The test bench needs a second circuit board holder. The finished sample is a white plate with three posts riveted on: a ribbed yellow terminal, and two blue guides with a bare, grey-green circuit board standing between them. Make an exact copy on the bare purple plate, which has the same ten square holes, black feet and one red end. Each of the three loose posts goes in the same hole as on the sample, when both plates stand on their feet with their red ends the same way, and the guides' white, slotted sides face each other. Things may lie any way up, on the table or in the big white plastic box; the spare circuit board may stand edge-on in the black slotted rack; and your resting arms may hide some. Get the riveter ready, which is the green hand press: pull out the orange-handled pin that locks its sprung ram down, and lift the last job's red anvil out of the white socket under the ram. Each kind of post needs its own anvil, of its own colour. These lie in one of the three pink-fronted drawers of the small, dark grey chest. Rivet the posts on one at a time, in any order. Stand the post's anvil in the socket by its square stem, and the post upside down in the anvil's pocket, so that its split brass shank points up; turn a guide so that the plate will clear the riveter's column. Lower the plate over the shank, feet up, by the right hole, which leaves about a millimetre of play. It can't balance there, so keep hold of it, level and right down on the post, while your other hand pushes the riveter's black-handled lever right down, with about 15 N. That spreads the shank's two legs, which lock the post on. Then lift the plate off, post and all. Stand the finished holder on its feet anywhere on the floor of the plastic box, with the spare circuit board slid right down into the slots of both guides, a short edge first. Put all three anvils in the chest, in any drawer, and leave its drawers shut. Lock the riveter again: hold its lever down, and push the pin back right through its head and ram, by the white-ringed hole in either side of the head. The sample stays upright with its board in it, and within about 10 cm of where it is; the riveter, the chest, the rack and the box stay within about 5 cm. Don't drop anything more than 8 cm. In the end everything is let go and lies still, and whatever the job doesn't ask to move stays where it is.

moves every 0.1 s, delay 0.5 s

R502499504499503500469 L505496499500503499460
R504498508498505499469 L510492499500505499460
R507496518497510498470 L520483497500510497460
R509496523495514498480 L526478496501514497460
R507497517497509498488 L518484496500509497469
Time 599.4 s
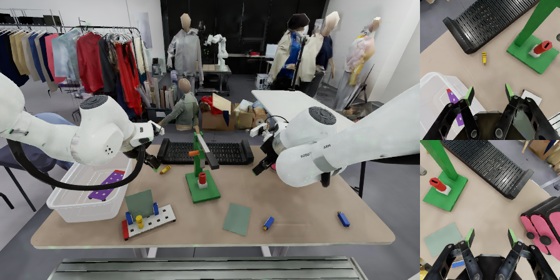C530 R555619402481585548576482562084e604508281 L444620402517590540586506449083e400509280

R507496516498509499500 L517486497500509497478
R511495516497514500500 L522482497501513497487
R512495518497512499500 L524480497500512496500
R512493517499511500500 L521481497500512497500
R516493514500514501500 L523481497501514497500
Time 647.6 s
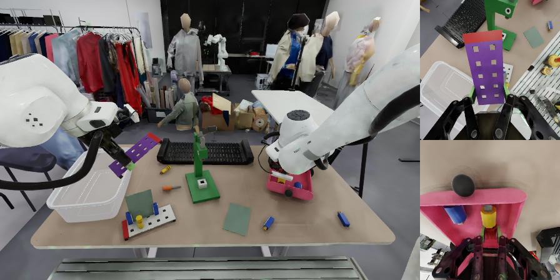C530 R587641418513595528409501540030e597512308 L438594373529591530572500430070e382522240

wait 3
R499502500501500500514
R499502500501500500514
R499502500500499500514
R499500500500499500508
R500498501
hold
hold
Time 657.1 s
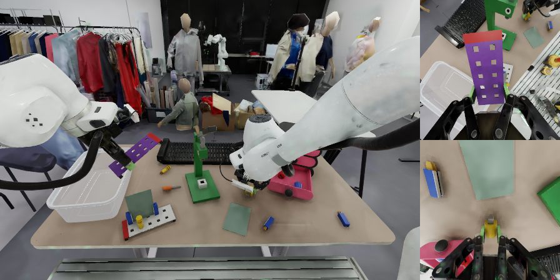C530 R547644396506599512413500549030e590512304 L438594373529591530572500430070e382522240

R500499500500500500516
R500499500500500500516
R501500499500500500510
hold
hold
hold
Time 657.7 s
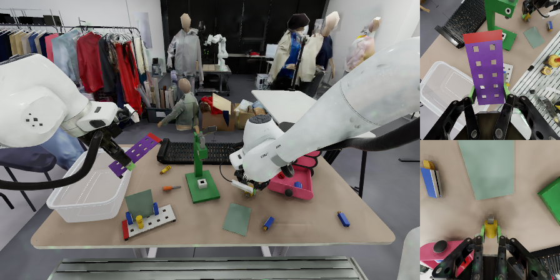C530 R547644396506599512413499549036e590512304 L438594373529591530572500430070e382522240

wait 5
R499494500
R499489499
R499479498
R498472497498500500500
R499477501494500502500
R500485506490500504500
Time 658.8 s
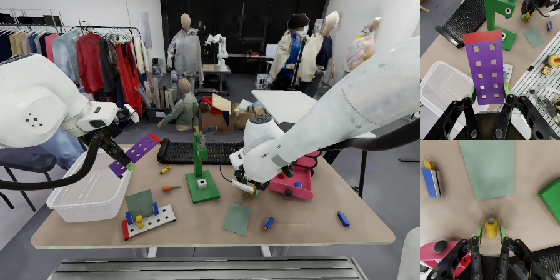C530 R547644396506599512413499549046e591512303 L438594373529591530572500430070e382522240

R502498511486500506500
R501502511486500507500
R500503509489500506500
R500502506489500506500
R500502504486500507500
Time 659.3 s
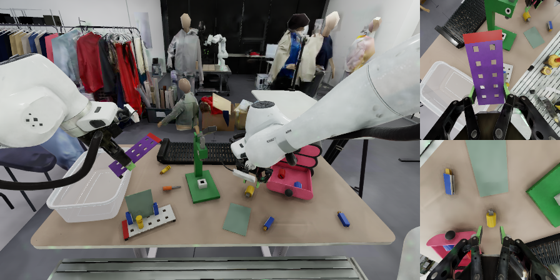C530 R547633396502600505413500549046e595511302 L438594373529591530572500430070e382522240

R500502506489499507500
R500502505488499507500
R498500499485500509500
R500499503483500510500
R501500505484500510500
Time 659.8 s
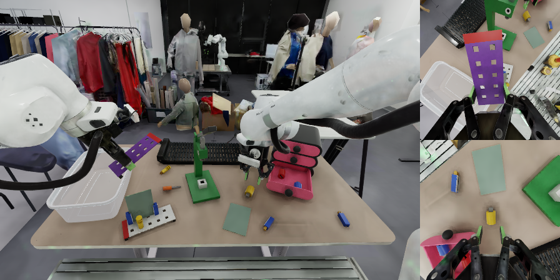C530 R549634399491598482413501550046e588514309 L438594373529591530572500430070e382522240

R497501502489499507500
R497500503493499505500e502510517
R497499500497500502500e505503508
hold
R498500500
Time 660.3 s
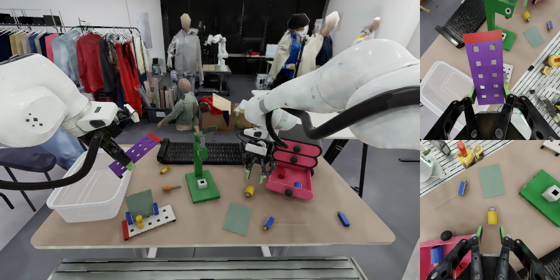C530 R550634400477587458413501550046e582521320 L438594373529591530572500430070e382522240

R496500499
hold
hold
hold
R497506497
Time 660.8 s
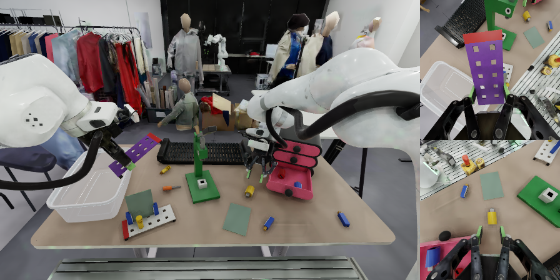C530 R550634400473584452413500550046e581524326 L438594373529591530572500430070e382522240

R496512494500499500500
R495516492
R495514493
R496510494500499500500
R497508495
R498505498e505499502
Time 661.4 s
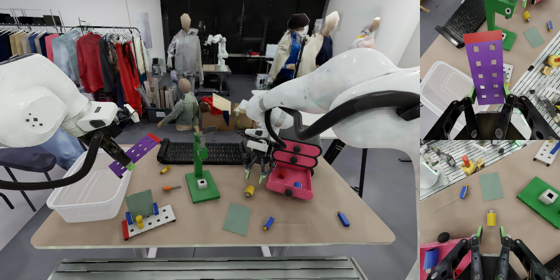C530 R549636399474584452413501549046e581524326 L438594373529591530572500430070e382522240

R498504498e507499502
R500504498
R499505496
R497506496
R497505497
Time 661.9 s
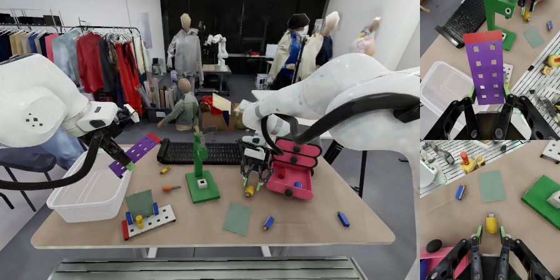C530 R547642396475584452412501548046e579525326 L438594373529591530572500430070e382522240

R499502499
hold
hold
hold
R500500500500499500460
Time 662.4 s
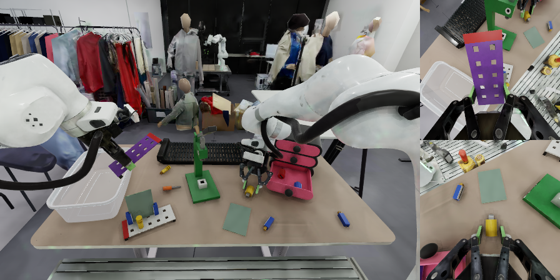C530 R546644395475584452412501548046e580525326 L438594373529591530572500430070e382522240

R500500500500499500460
R500500500500500500460
R500500500500500500466
R500500499500500500470
R500500499500500500470
R500500499500500500470
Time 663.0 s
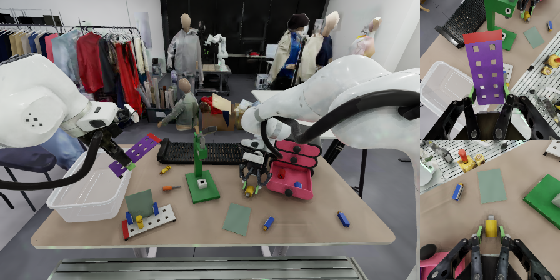C530 R546644395475584452412501547035e580525326 L438594373529591530572500430070e382522240

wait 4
R500494500
R500488501
R499476500501499500490
R498468500
R494471498506498499490
R491479498511496499490
R487490494515494498490
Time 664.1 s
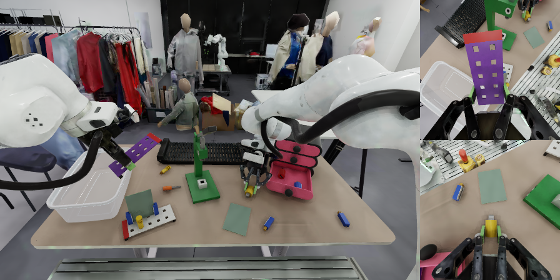C530 R546643394475584452412501548030e581524324 L438594373529591530572500430070e382522240

R485494493517494498490
R485496495518494498490
R485496494518494499490
R486495495518493499490
R485495495518493498490
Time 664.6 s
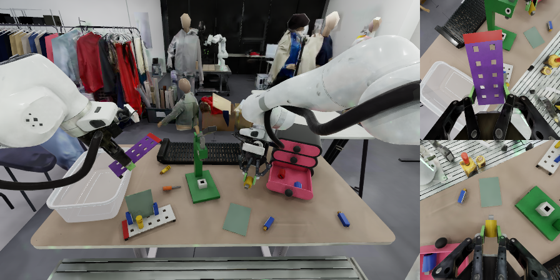C530 R542630394478590463409495541030e586517315 L438594373529591530572500430070e382522240

R484495495518494498490
R484495495518494499490
R486495496518494499490
R485495496518494498490
R482495497518494498490
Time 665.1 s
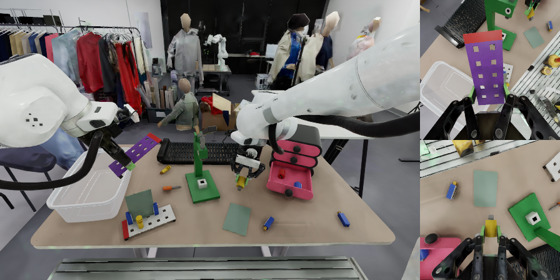C530 R534628391484598492404486525030e594511302 L438594373529591530572500430070e382522240

R481496498518494498490
R483496500518494498490
R483495500518494498490
R482495500518494498490
R481496501519494498490
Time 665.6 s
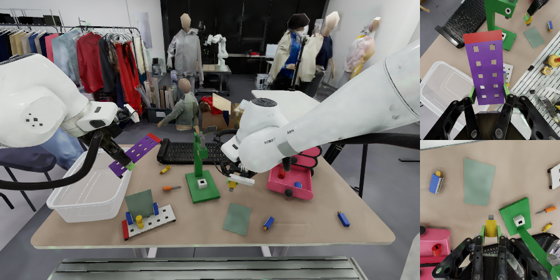C530 R524626388485596523402483508030e599509295 L438594373529591530572500430070e382522240

R480498504519494498490
R477499506519494499490
R476500509520494500490
R478501510519495500490
R486501509512497500490
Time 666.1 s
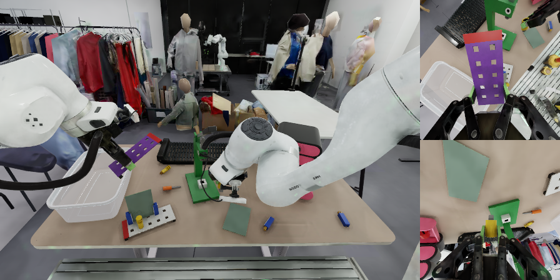C530 R514624387484585550401487490030e597509294 L438594373529591530572500430070e382522240

R489502508508498500490
R493502510508498500490
R492504511508498500490
R492504508506499500490
R493501508505499500490
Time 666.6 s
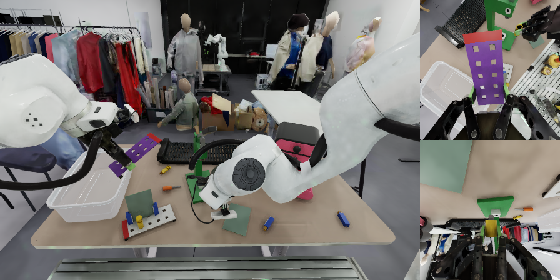C530 R504625389479567571403494476030e591510297 L438594373529591530572500430070e382522240

R495501507505499500490
R496503508505499500490
R495502508505499500490
R496501506
R498500504
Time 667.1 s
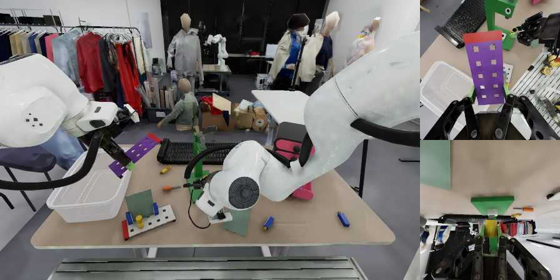C530 R501626392477559577404498472030e587512300 L438594373529591530572500430070e382522240

R499498503
R499498503
R499498503
R499498503
R500499502
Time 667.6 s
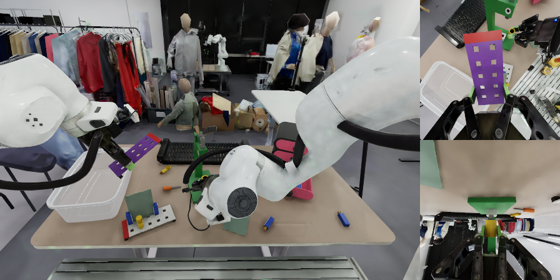C530 R499628394476555580404500471030e584513302 L438594373529591530572500430070e382522240

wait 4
R499500504
R498500506501501501490
R498500506
R498500505
R497499506501501500490
R497499507
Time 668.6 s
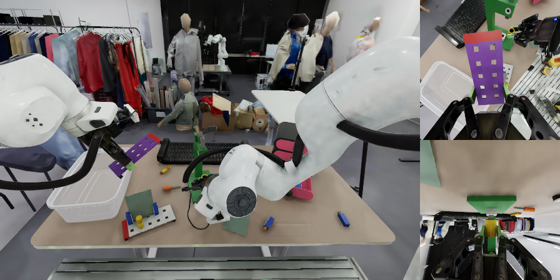C530 R499627395476555580404500471030e584513302 L438594373529591530572500430070e382522240

R497501506
R498499506501501500490
R499499505
R498500504
R497500505
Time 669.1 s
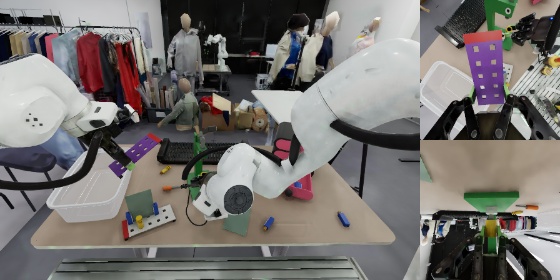C530 R498627398477553582404499473030e583514303 L438594373529591530572500430070e382522240

R497499507501501500490
R498500507
R499501503
R499502501
R500504500
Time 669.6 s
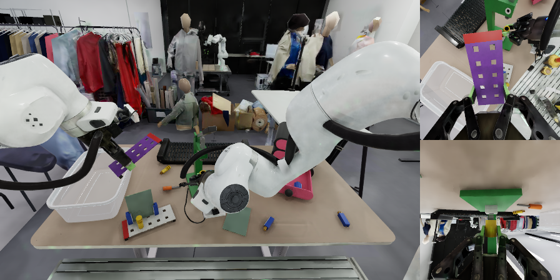C530 R497627401477552583404500474030e581515305 L438594373529591530572500430070e382522240

R500507500
R500506500
R500505500
R499505500
R499507500
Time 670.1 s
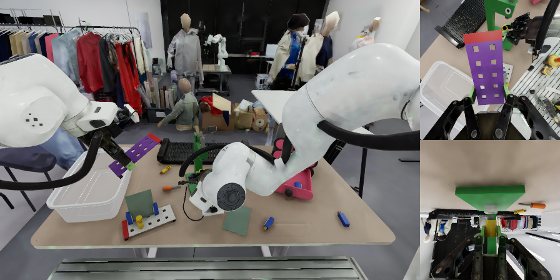C530 R496628403478551583403500474030e580516306 L438594373529591530572500430070e382522240

R499506500
R500503500
hold
hold
hold
